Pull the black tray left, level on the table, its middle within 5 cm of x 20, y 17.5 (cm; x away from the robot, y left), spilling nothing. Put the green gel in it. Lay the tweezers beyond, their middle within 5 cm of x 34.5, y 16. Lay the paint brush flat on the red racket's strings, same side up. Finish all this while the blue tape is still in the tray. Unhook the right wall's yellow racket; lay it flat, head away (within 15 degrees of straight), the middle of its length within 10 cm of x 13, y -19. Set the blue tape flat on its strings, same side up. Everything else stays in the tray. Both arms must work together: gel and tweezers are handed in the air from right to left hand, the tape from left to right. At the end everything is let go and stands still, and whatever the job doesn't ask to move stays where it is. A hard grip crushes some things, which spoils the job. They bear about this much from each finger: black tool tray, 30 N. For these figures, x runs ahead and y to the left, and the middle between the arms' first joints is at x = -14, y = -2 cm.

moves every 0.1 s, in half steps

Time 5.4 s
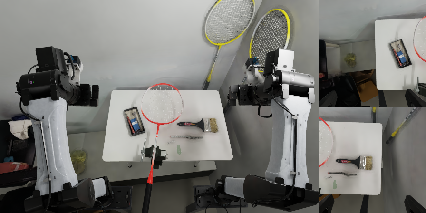C558 R576641350499588547600500503095 L437639347496587549600503502094

R488516495496502502460 L505516506497498499460
R478532491494504501460 L511530512494496497460
R450568481486510503466 L527568526485490492460
R430588473483516502486 L539594541480486488460
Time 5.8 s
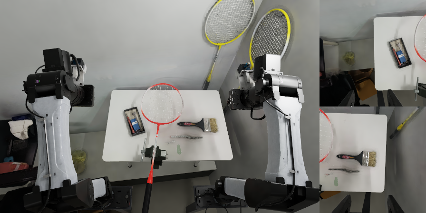C558 R570649348498592540600501503046 L439645349497590544600502503036

R421602469481524503493 L546616550477482485460
R423606472481530503500 L543622557477478485479
R425608476481534503500 L544618558479476486500
R424608479484536504500 L545614560480474488500
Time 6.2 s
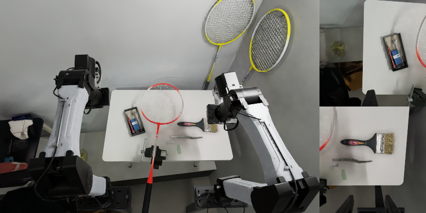C558 R555669341499597525600502497043 L447666356502596529599495509001

R422610480484536504500 L546614559479474486500
R420614481482538505500 L547616557479474486500
R417618480479538504500 L548618554477474485500
R415618479479536504500 L551620550477476485500
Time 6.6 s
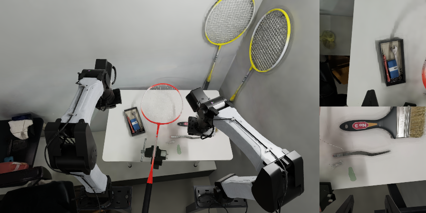C558 R541688335502599512599500486043 L454685365504598517598492521001

R416614481480534506500 L553616549477478485500
R415608479481532507500 L553608547478478484500
R431582484486528507500 L545576540484482486500
R447558489490522507500 L537548533491484487500
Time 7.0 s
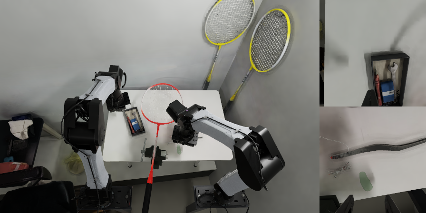C558 R529705332501600501597499474043 L460704372508599506595490530001

R470528495494518505500 L524516519495490491500
R487512496497512504500 L517502507496494493500
R496506493496506500500 L513498500495496496500
R501504488 L512500496495498496500
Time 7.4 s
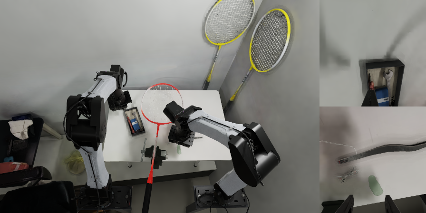C558 R526707333498600502595502469043 L461705374510599507594488533001

R503504487495502498500 L511502494494498497500
R504504487494502497500 L511502494494500497500
R505504488495500496500 L510502493
R505504488 L506502490
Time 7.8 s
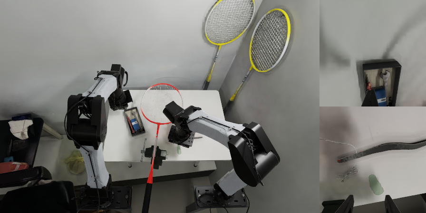C558 R526707332498600501595502468043 L462705375512599507593487533001

R504504491 L503502489
R506502495 L501502493
R505502497 L500502496
hold
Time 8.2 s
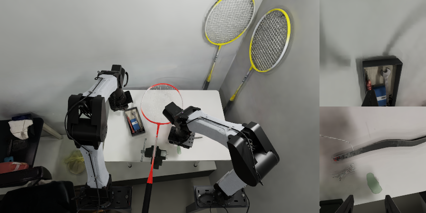C558 R526708331500600500595500469043 L463705373512599504593487534001

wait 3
R501506502 L501506502
R502510504 L501512502503498501500
R503522505 L504524503
R501528511 L505534502
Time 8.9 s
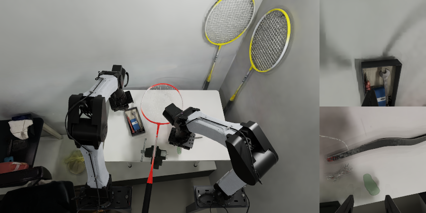C558 R527710330501600498595498469043 L463706374512599505593487534001

R498526514 L504538498
R495522516505498504500 L502538499
R492516515506498503500 L501532502
R494516514506498503500 L500528504
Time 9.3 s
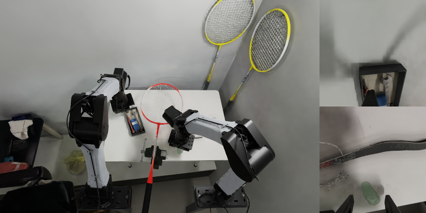C558 R527714330501600498595498469043 L464710374512599505593487534001

R496516513505500504500 L501528502
R496512513 L500526500
R496510513 L499526498
R495510512 L499526498
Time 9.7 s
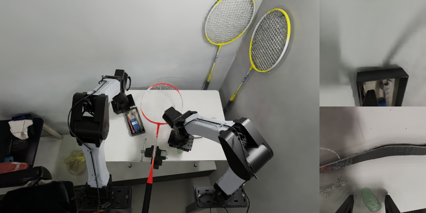C558 R527716330501600498595499469043 L464713374512599505593487534001

R497508511 L497520499
R497506511 L498516496
R496504509 L496512497
R497504511 L498512496
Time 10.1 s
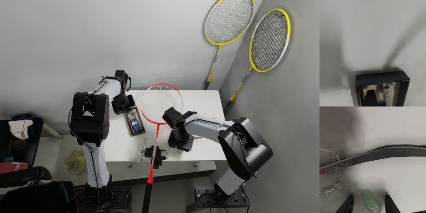C558 R527716330501600498595499469043 L465714374512599505593487534001

R498504510 L497512495
R497504508 L497512495
R497504508 L495508496
R497504508 L497504499
